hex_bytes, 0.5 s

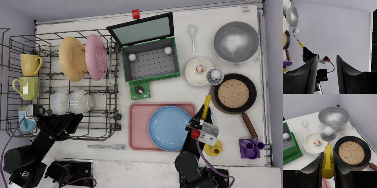R 88 646 0, 38 12 92, 92 1 -38, 16. L -318 537 -21, 60 -2 80, -12 -99 7, 33. Camera 876, -19 98 8, 98 19 0

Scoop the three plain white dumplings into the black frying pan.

659A6E80D6AC718850FFF800800800800800800A19
